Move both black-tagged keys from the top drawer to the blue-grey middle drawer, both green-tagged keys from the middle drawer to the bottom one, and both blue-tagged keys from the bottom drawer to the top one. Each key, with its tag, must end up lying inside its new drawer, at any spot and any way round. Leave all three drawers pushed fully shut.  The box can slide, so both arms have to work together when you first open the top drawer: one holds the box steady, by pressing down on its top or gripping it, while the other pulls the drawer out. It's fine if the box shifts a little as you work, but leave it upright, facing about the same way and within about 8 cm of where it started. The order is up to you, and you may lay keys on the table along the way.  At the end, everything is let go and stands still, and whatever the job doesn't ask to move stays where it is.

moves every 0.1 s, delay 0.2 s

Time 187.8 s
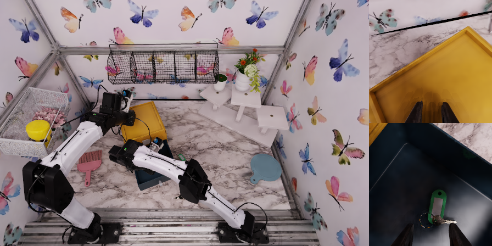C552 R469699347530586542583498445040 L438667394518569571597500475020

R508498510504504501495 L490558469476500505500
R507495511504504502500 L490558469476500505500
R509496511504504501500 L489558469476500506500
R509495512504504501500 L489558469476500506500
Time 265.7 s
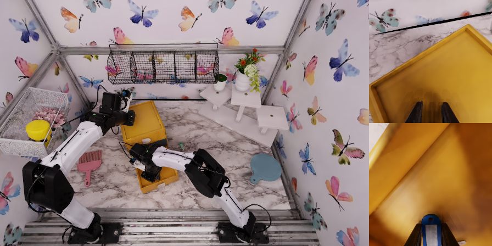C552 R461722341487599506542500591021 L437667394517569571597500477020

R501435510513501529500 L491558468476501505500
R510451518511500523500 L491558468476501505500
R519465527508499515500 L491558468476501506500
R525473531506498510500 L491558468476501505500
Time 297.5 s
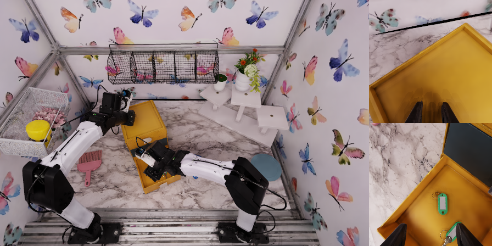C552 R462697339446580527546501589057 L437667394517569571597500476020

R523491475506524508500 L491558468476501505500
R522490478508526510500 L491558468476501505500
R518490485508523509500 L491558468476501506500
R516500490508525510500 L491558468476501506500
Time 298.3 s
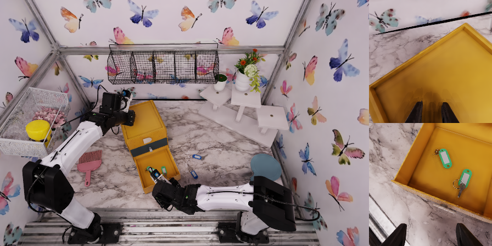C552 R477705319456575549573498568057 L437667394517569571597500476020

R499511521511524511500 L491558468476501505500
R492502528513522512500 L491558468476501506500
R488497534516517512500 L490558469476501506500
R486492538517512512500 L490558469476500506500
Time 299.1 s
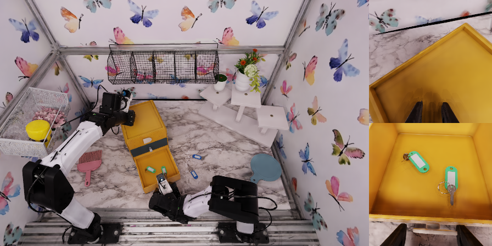C552 R475719329466558574590499543057 L437667394517569571597500476020

R483481539516503508500 L491558468476501505500
R479478538514502508500 L491558468476501506500
R475477540513501509500 L490558469476500506500
R479480535511501508500 L490558468476500506500
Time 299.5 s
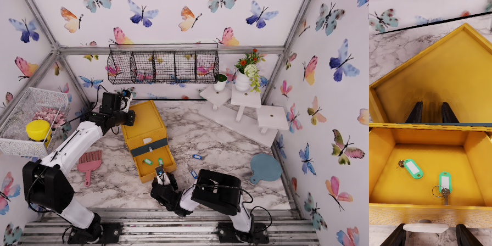C552 R471720342464546581591497541057 L437667394517569571597500476020

R480484537510501507500 L491558468476500506500
R481485533509500506500 L491558468476501505500
R480487531508500505500 L491558468476501505500
R483488528507500505500 L491558468476501505500
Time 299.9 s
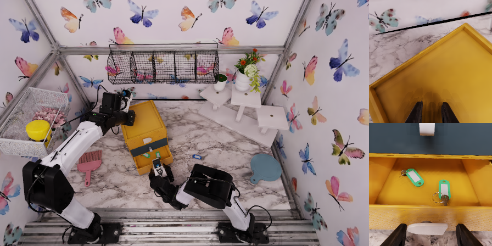C552 R467717352463538585591498540057 L437667394517569571597500476020

R485488524506500504500 L491558468476501506500
R487489521506500504500 L490558468476500506500
R489490518505500504500 L490558468476500506500
R490491515504500504500 L491558468476501506500
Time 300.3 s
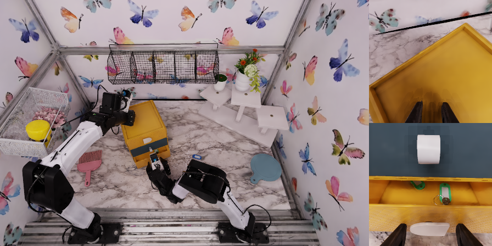C552 R462717361462532587591498540057 L437667394517569571597500476020

R492491511503500503500 L491558468476501505500
R492492510503501503500 L491558468476501505500
R493492510503501503500 L491558468476501505500
R493493512503501503500 L490558469476500506500
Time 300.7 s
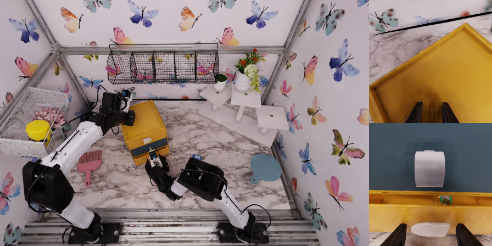C552 R461716364461530587591498541057 L437667394517569571597500476020

R494494513503501503500 L490558468476500506500
R495494511503501503500 L490558468476500506500
R496494508502501502500 L491558468476501506500
R497494506 L491558468476501505500
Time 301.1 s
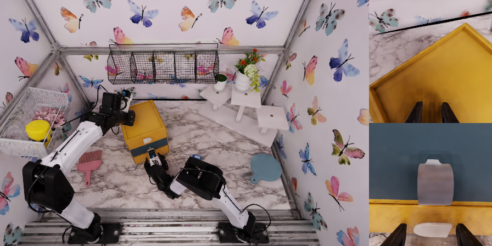C552 R459716366461528588591499541057 L437667394517569571597500476020

R497494506502501502500 L491558468476501505500
R497494506502501502500 L491558468476501505500
R497494506502501502500 L490558468476500506500
R497493506502501502500 L491558468476500506500
R497493506502502503500 L491558468476501506500
R497493506502502503500 L491558468476501505500
R503483493500501502510 L490558468476501505500
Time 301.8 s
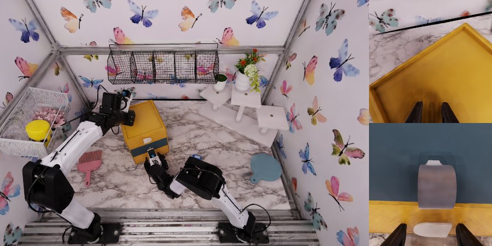C552 R459716367461528588591498541057 L437667394517569571597500476020

R508472480498501501510 L491558468476501505500
R509451479495501500506 L491558468476501506500
R506429483492502499500 L491558468476500506500
R502419489490502499500 L491558468476500505500
R503425492488503495500 L490558468476500505500
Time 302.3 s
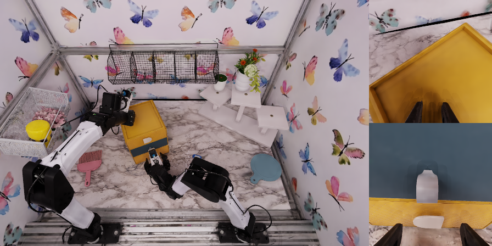C552 R461712364461531587591497542067 L437667394517569571597500477020

R504444495487502492500 L490558469476501505500
R505461497485501489500 L491558468476501506500
R506486499487500489500 L491558468476501506500
R507500501490501491500 L491558468476500506500
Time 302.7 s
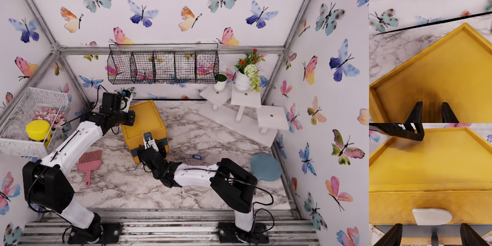C552 R459680364461534585591504541067 L437667394517569571597500477020

R508506502494501493500 L491558468476500505500
R505504504496501496500 L491558468476500505500
R501499505 L490558468476501505500
R498498507 L491558468476501506500
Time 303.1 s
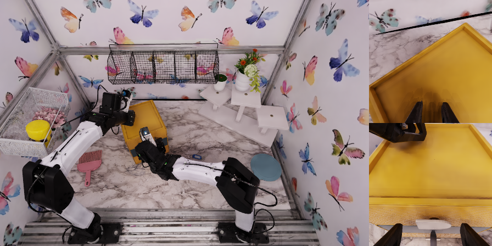C552 R459678365463544582591500541067 L437667394517569571597500477020

R498499508 L491558468476501506500
R498500506 L491558468476501506500
R499499504 L491558468476500505500
R499499504 L491558468476500505500
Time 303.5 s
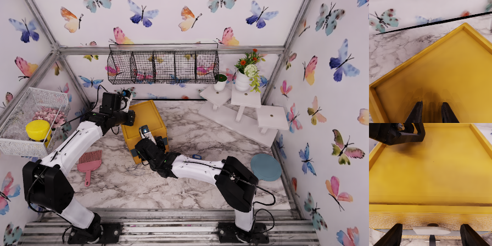C552 R458678366463545581591500541067 L437667394517569571597500477020

R499499504 L491558468476501506500
R499499504 L491558468476501506500
R499498504 L491558468476501506500
R500498504 L491558468476500505500
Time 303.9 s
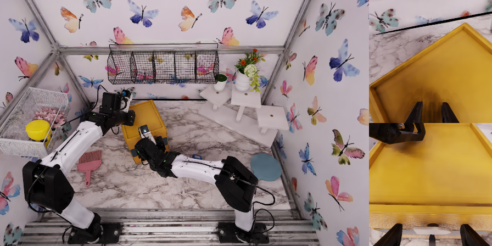C552 R458678366464546581591499541067 L437667394517569571597500477020

R500497504 L491558468476500505500
R500497504 L491558468476501506500
R500497504 L491558468476501506500
R500497504 L491558468476501506500
R500497504 L491558468476501505500
R500497504 L491558468476500505500
R500497503500501501495 L491558468476500505500
R500497503500501501495 L491558468476501505500
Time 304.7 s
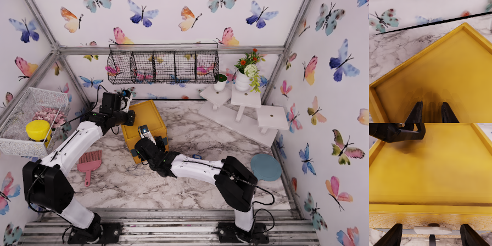C552 R458679366464546581591499541067 L437667394517569571597500477020

R499497503501501502490 L491558468476501506500
R498497502501501502490 L491558468476501506500
R498496502501501502490 L491558468476501506500
R498495501501500502490 L491558468476501505500
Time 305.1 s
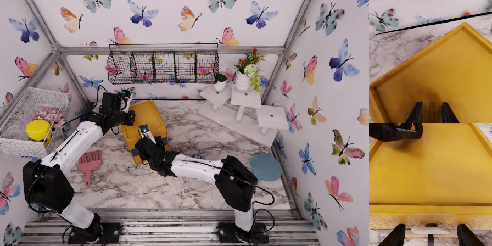C552 R459679367465547581591498541060 L437667394517569571597500477020

R498495501501500503490 L491558468476501505500
R498494501501500503490 L491558468476501505500
R497494501501500503490 L491558468476501505500
R497493501502500503490 L491558468476501505500
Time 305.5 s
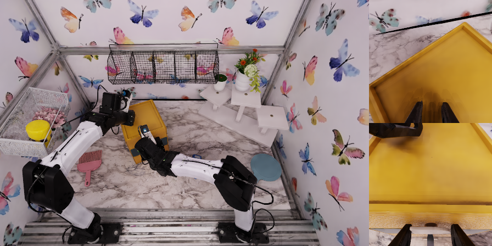C552 R459680367465547581591498541045 L437667394517569571597500477020

R498493501502501503490 L491558468476501505500
R498493501502501503495 L491558468476501505500
R498493501502501503495 L491558468476501505500
R503494491502501502495 L491558468476501505500
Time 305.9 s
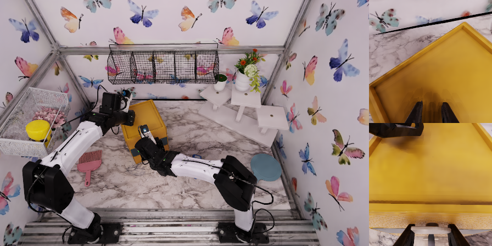C552 R459680367465548580591498541037 L437667394517569571597500477020

R507494481502501502505 L491558468476501505500
R514495468 L491558468476501505500
R521496457 L491558468476501505500
R520496459 L491558468476501505500
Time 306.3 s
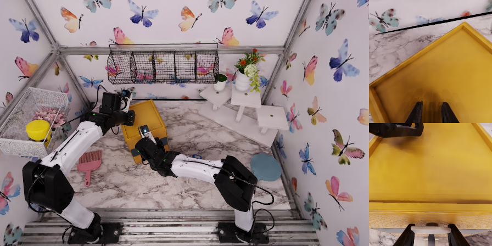C552 R459680366464547581591499541037 L437667394517569571597500477020

R520496459 L491558468476501505500
R520497457 L491558469476501505500
R520497460 L491558469476501505500
R521497458501501500500 L491558469476501505500
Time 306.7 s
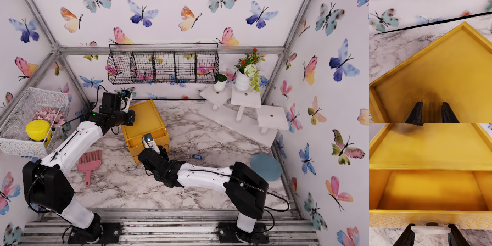C552 R463680357464546581591499541037 L437667394517569571597500477020

R520498458 L491558469476501505500
R520498459 L491558469476501505500
R518498463 L491558469476501505500
R516498468 L491558469476501505500
